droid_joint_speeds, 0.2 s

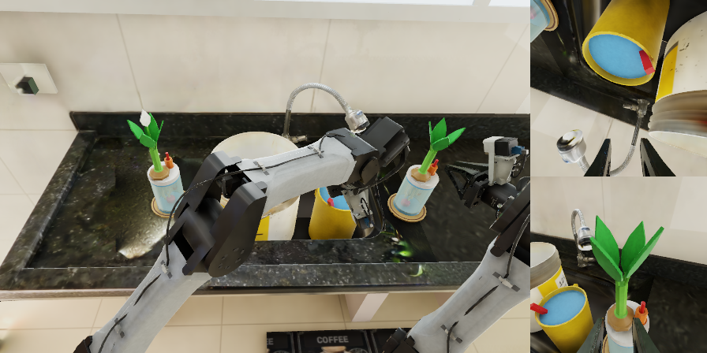R joints -52 109 58 20 -73 -29, 383 -456 215, 91 39 -15, 40 -92 -1, 27. L joints -56 138 126 -46 -28 115, 395 -211 174, 65 -12 -75, -19 93 -31, 28. Camera -120 6 702, 70 -6 -71, -4 -100 4

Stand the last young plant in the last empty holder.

[0.00, 0.00, 0.00, 0.00, 0.00, 0.00, 0.71, 0.00, -0.01, -0.04, 0.02, -0.01, 0.00, 0.69]
